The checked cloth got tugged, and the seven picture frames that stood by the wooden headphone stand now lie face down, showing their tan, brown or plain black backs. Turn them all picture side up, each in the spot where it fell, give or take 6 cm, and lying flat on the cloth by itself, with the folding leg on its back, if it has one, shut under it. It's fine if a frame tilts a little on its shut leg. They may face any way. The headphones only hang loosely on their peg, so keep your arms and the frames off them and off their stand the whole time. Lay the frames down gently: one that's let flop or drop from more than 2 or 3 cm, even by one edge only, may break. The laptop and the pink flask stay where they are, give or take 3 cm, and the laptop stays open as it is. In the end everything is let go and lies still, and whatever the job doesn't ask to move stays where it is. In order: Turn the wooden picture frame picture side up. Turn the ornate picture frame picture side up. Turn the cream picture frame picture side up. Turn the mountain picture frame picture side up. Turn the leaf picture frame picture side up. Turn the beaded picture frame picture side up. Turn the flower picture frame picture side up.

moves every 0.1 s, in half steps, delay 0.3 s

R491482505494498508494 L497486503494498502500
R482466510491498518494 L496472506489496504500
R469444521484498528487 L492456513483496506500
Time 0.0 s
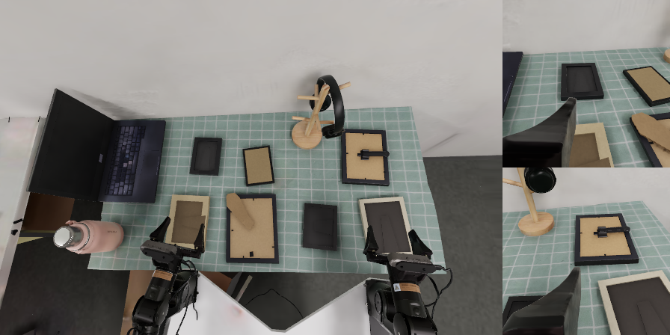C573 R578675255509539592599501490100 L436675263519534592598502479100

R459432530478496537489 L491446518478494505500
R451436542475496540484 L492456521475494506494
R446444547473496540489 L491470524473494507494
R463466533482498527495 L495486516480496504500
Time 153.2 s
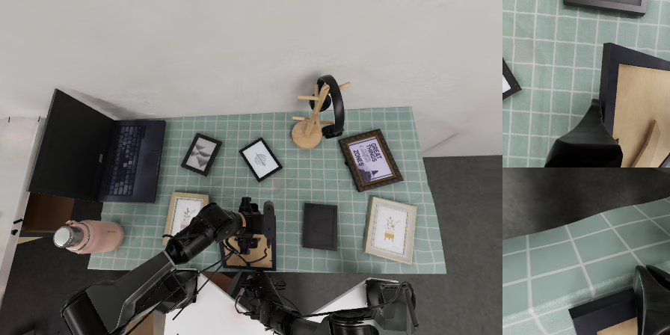C573 R484722222476591534404472509000 L488678256530595503496504400062

R511496513509510495500 L497472440520492498495
R509496514509510495500 L498480437520492496494
R508494516509510497500 L500486435520492496500
R508494518509508497500 L501488441517492494495
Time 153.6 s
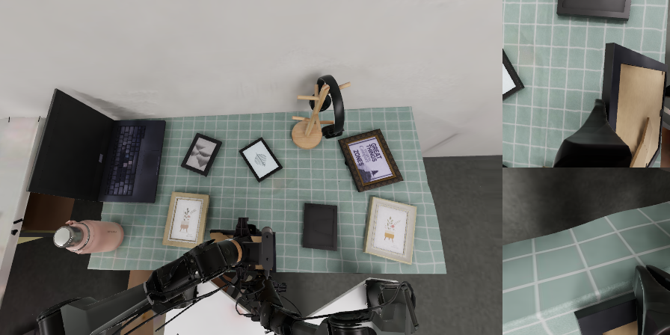C573 R485722221477591534404473509000 L488671244531594515495518402057

R506494519509508497500 L503490444515492493500
R506474511509508497500 L505498450514494485500
R507456502508506497500 L506504454515498476500
R504438482503502503500 L513504456517504469500
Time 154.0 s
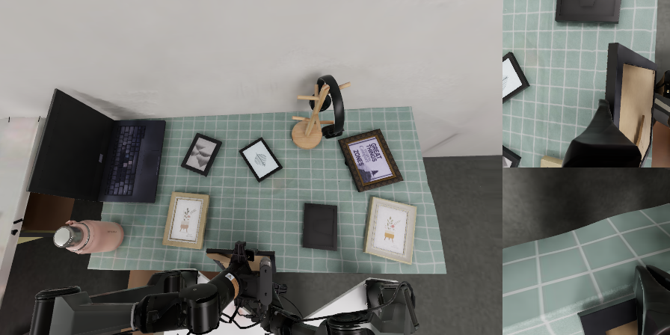C573 R486723220478591535404473511000 L487667234532591526495529404052

R498430467499498509500 L515506457515506468500
R494446464497496509500 L516506465506504475500
R496458457492492509500 L515506470499502479495
R498466456490492509500 L513508470495502485495
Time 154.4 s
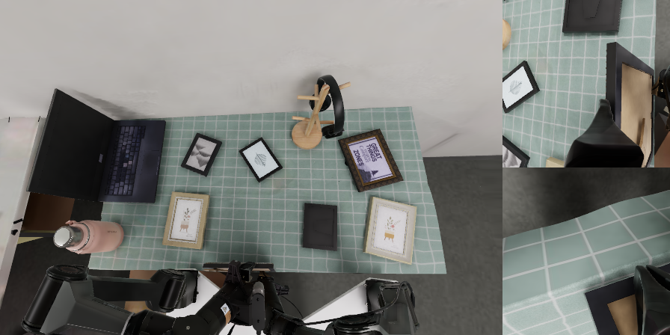C573 R487715221480590539405473514000 L486666227543581539496545411051

R499466458490490509500 L513508470493504485500
R498470461490490509500 L513508470491504486500
R494474462490490509500 L514510472490504489500
R492478463490492509500 L515510474488504489500
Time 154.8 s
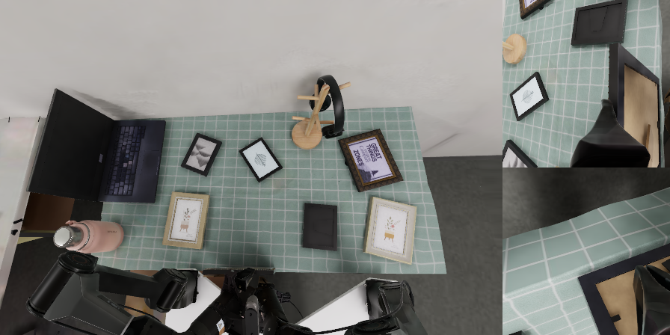C573 R487710217476590537405470513000 L486666225548576544498551414048

R493480465492492509500 L515508474489504491500
R493480465492492509500 L514508472489504491500
R493480465490492509500 L514508472489504491500
R494482468490492509500 L515508474489504491500
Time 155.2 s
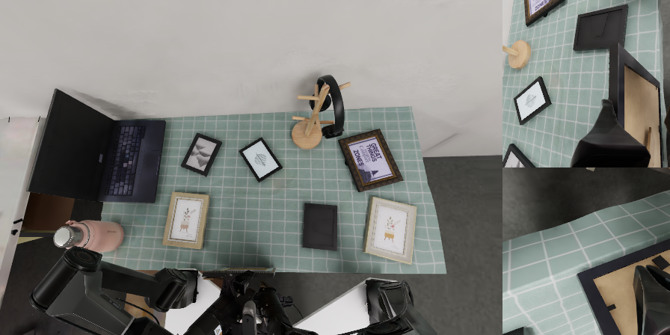C573 R488707215473590535406468511000 L485666224551573546499554416047

R493486473492494507500 L514508479487502494500
R492490475494496506500 L515508480486502496500
R492492477494496506500 L513508481486502496500
R492492477494496506500 L513506483486502496500
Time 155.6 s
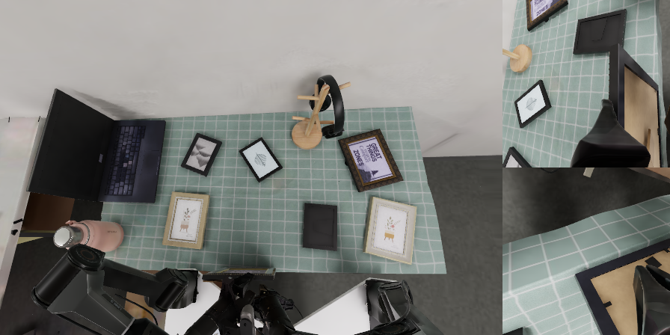C573 R488705213471590533407466510000 L485666223554571546499555416047

R491492480494496506500 L515506480486504496500
R492492482495496504500 L513506481486504496500
R494494489 L512506479488504496500
R498496494 L512506479488504496500
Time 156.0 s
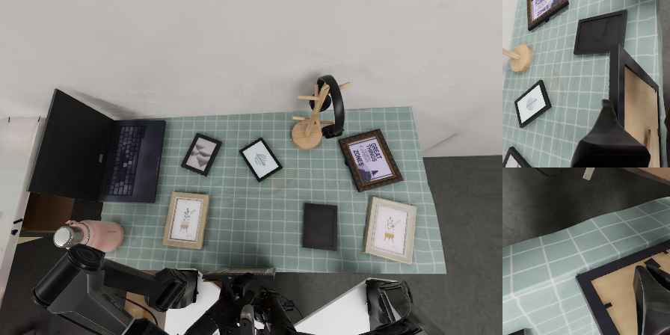C573 R488705211469590531407465510000 L485666223554571546500554416047

R497498497 L512506479488504496500
R497498499 L512506479489504497500
L512506479489504497500
L513506481489506497500
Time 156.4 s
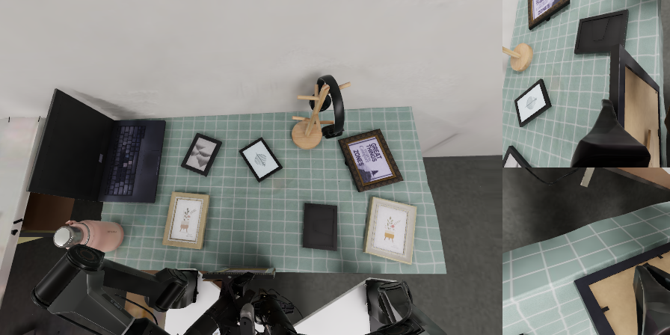C573 R487704210468590530407464510000 L486666223554571546501554416047

L512504479488506496500
R503478478494496508500 L512506479488506496500
R509458457488490515500 L511508477490506495500
R517446442483488518500 L511510475489506493500
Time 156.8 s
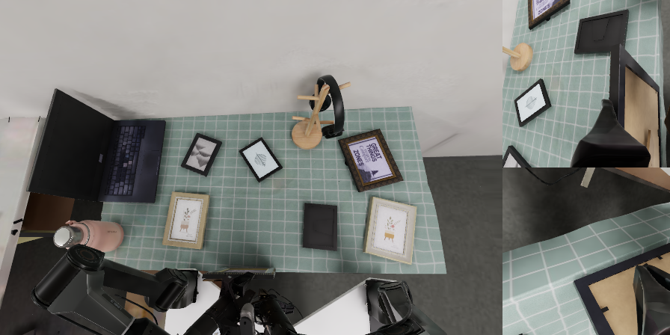C573 R487704210468590530407464509000 L486666223553571546501554416047

R519462456487492513500 L511512477490506495500
R524464458485492513500 L511512469489510493500
R531460454484490514500 L511512463489512491500
R529462455484490514500 L510512461489512491500
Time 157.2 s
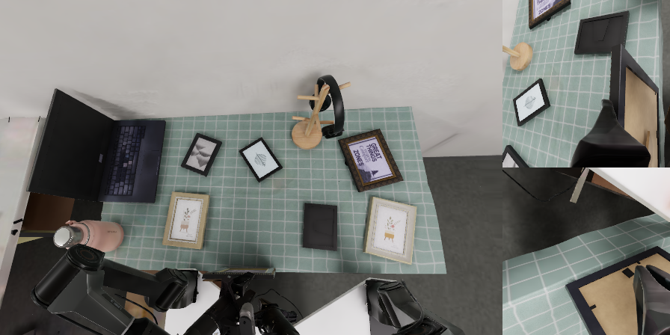C573 R488696202458588521411456506000 L486666223554570546503553415047

R534460451480488515500 L510514454489512491500
R538458449478488516500 L510514448489514491500
R530472465485492511500 L510514454489512493500
R529474467484494509500 L510514454489512493500
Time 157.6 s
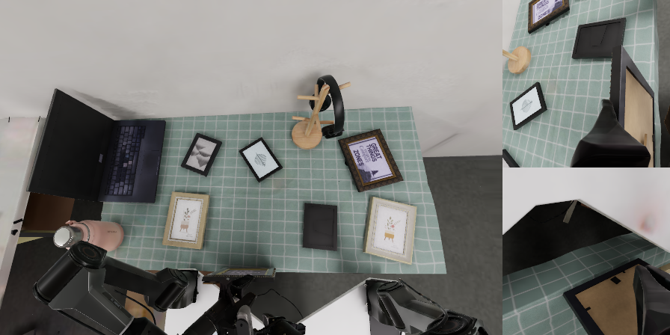C573 R491689195450586512414449504000 L486666221558569544504552415047

R532474468484492509500 L510516453491514492500
R534474468482490510500 L509516457492512494500
R534476470484492509500 L510514465494510496500
R523488480489496504500 L509502470495510497509
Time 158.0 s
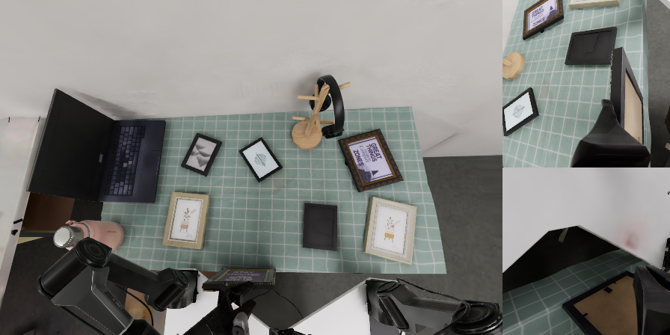C573 R496682188442581499419442504000 L486666216563566540504549413047

R514498491494500500500 L508490468496508499509
R506506498 L509494495495506504529
R506508500 L512498523492502507524
R504508501 L518506534490502508529
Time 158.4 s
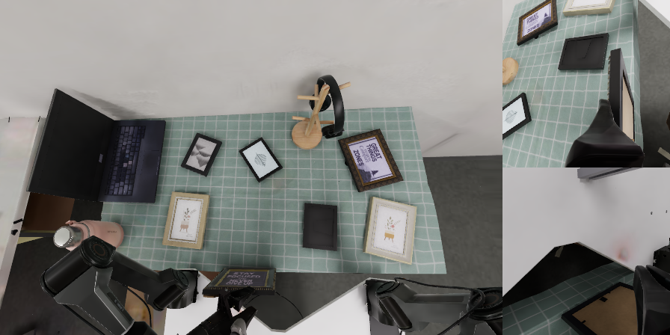C573 R500678184438578491421438505000 L486667213565566537503547412055

R504508501 L523510532489506504518
R504506501 L521514508485506501487
R503504501 L523514482484508497479
L525502473487510492489
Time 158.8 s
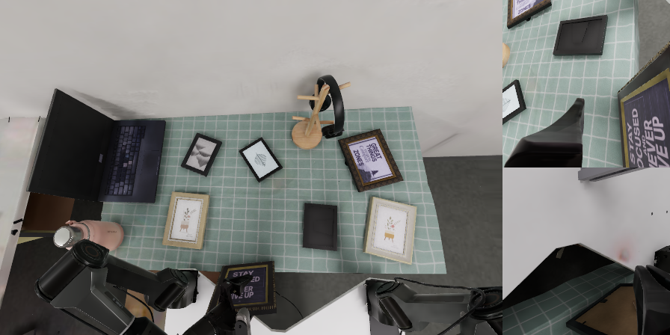C573 R500678184439578491421439505000 L484672219556574537502543410096

L527492466491510490466
L527486461492510488466
L527484461492508488480
L527484461492508490500
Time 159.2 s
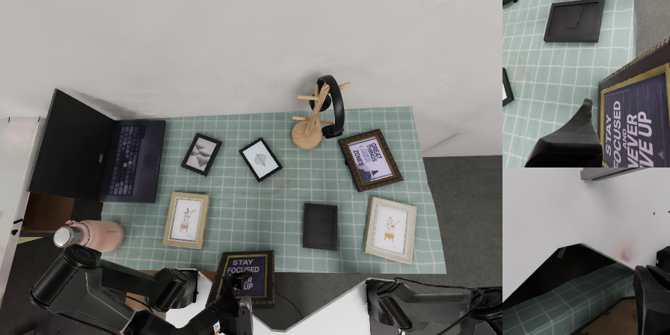C573 R500679184439579491421439505000 L484677218554578532502536407062

L527482466494508489500
L527480466494508489500
L527478468494508489500
L527478468494508489486
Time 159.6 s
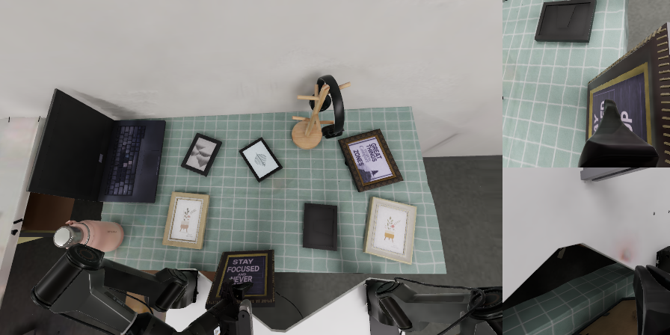C573 R500679184439579491421439505000 L484678215554579530503534406042

L530478469494508489486
L529476474494508489472
L530474475494508489478
L530472475496510489488
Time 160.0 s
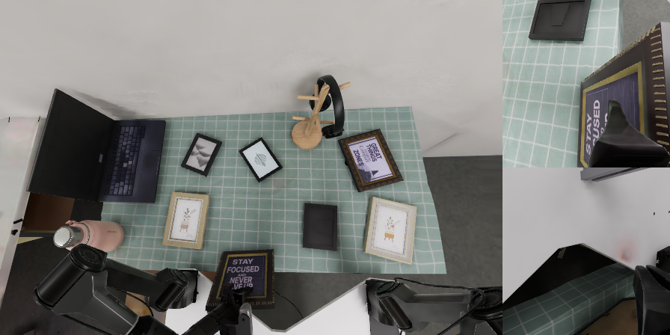C573 R500679184439579491421439506000 L483679212553579529502533406029

L529476474492508488489
L530478471492508488489
L530478469490510489489
L527480472490508489490
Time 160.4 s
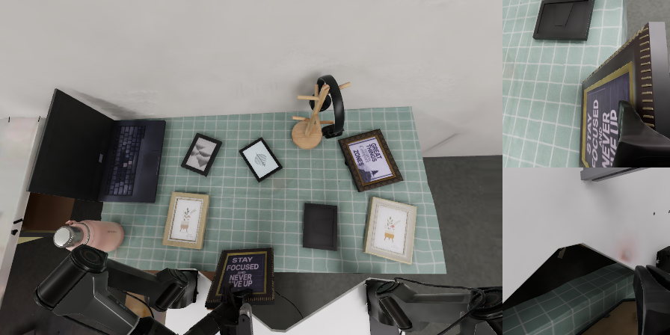C573 R500679184439579491421439506000 L483678214553579532503536407019

L522484476491508490490
L515492480492504494491
L507498489495502497492
L501500497497500499492
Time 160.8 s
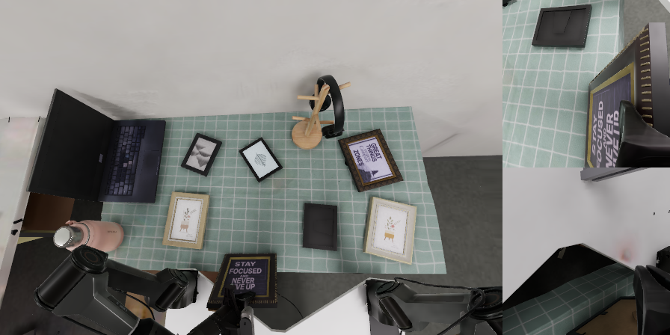C573 R500679184439579491421439506000 L486676211557577529501534406016

hold
L499502503
L499502503
L499502503
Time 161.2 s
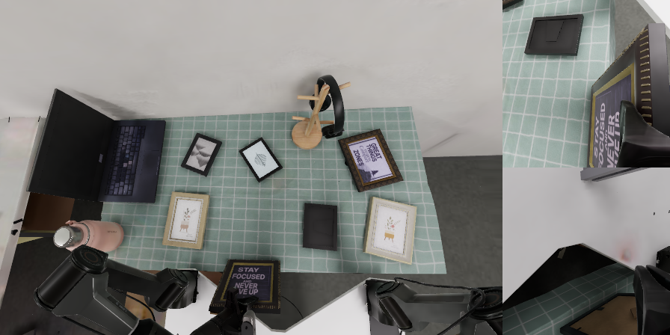C573 R500679184439579491421439506000 L487675210558577526500532405016

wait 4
R506494494497498503500 L497484522507494502490
R511488488495496504500 L497466543515490501490
R511488488494494506500 L496470571526484502490
R507488489496496506500 L495480594539482504490
R506492492 L494488584535486505490
R501492496 L494500590540486508490
R500492500 L497506598547488508490
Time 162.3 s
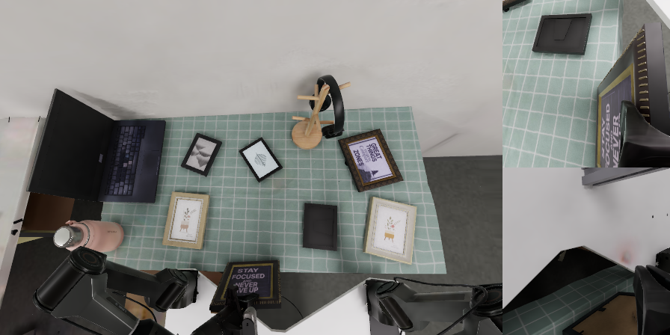C573 R502678183438578489421438506000 L488674213557577531505534406015

R500494500 L496504590545490508490
R500494500 L497510592545490508490
R501494502 L497516594544488511490
R499496503 L497516587541490510490
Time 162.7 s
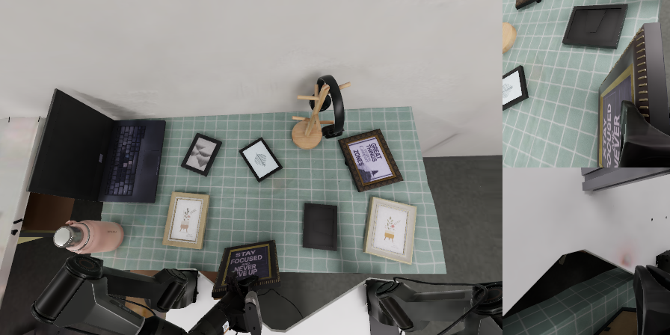C573 R502678182438577487422438507000 L488676225551573546514545412015

L495524588540490512490
L495530588540490512490
L493532582538490513490
L493542576533490512490
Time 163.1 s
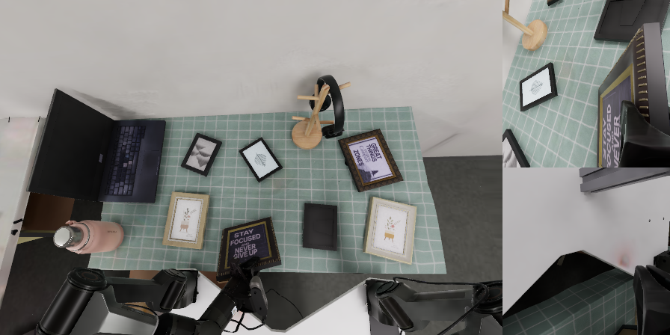C573 R502677182437577487422437507000 L489680237546565560519559421015

L492552570529488511490
L490542554522490510490
L487530532513494506490
L485522518506496504490
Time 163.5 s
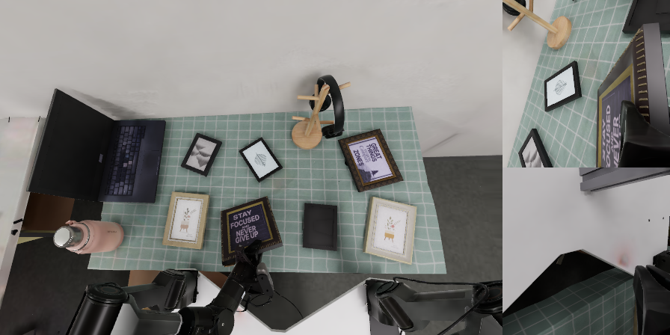C573 R502677182437577487422437506000 L490686248540556573520572434015

L483516512504496505506
L484512509
L485516501502492506514
L490522495501490510513
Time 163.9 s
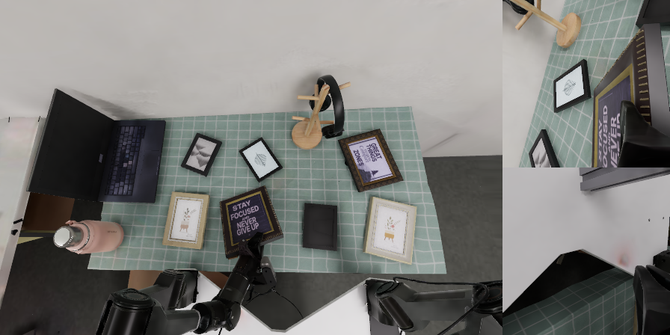C573 R502677182437577487422437506000 L491691253537551577520577439016

L492522494504488513522
L503510497509490514515
L508510499511490513523
L509512501511490513516
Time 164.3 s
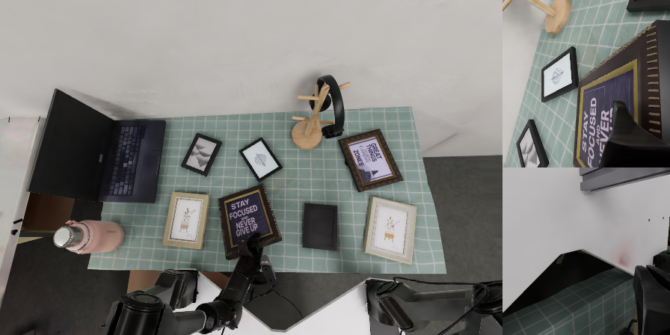C573 R502677182437577487422437506000 L488698250530558576522573435035

L506516504513492515523
L504518507513492515516
L504518511513494515520
L502516514511494513512
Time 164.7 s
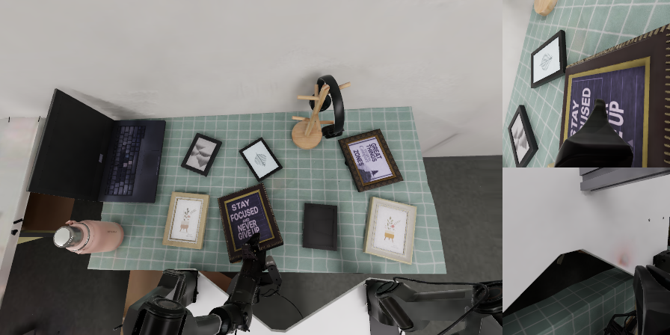C573 R502677182437577487422437506000 L489704248521561576523573435066

L501514516511494513517
L500514519511494513512
L510502492512498511506
L520488464513500506500
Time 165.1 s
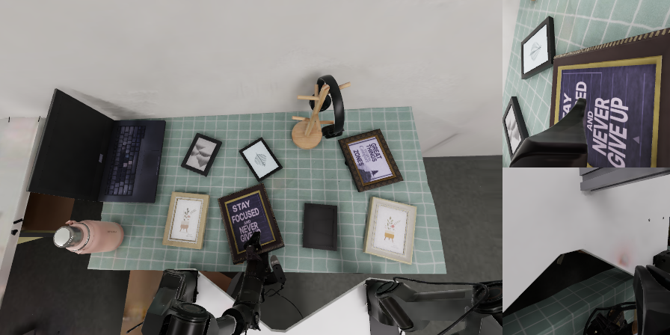C573 R502677182437577487422437506000 L489711248514563576522573435090

L523488442511504507500
L525490435509508510500
L513488458510508511500
L509482470511508513500
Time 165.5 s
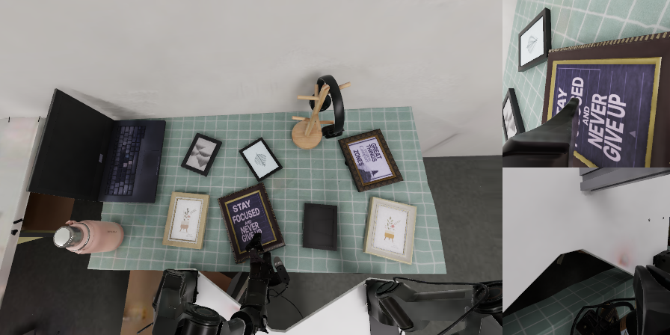C573 R502677182437577487422437506000 L492712243510562578526574437096

L506476475510508511500
L505476484510508511500
L501466496512506511500
L497458505515506512500
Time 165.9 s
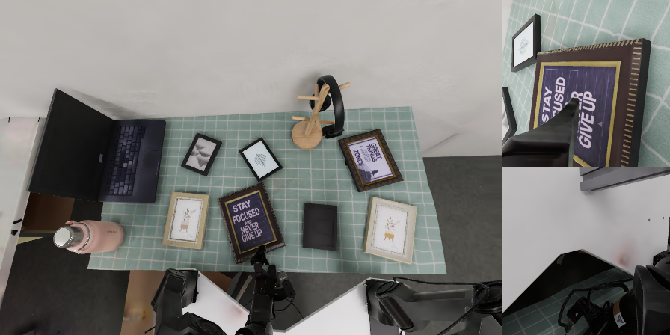C573 R502677182437577487422437506000 L495713234510563577526573436096

L498454507516506511500
L501452508516506510500
L501452508513506508500
L501452508513506508500
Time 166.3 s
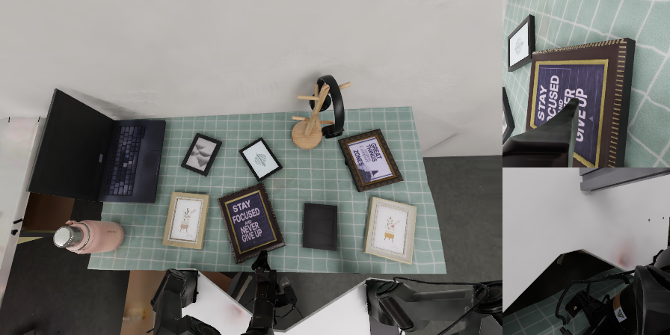C573 R502677182437577487422437506000 L495712232510564576524573436096

L501452508513506508500
L499458509513506508500
L497462511513506508500
L497468511515506508500
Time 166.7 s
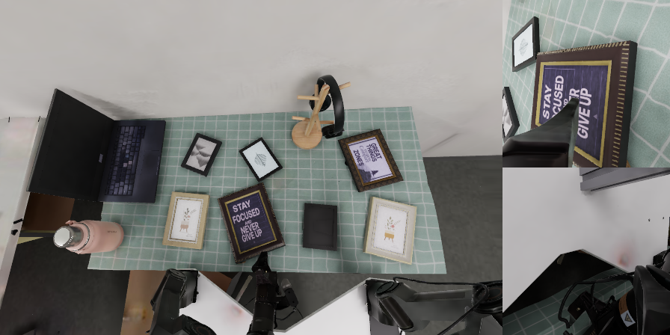C573 R502677182437577487422437506000 L495709231509564576524573436096

L498470513515506508500
L496470514513506508500
L496470514513504508500
L497474511513504506500
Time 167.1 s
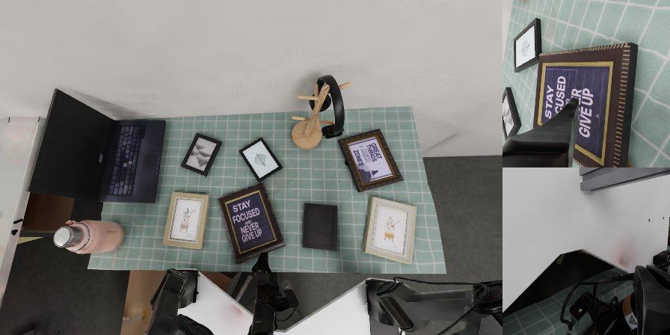C573 R502677182437577487422437506000 L495708231510564576524573436096

L499482509509502503500
L501490504
L503496501
hold
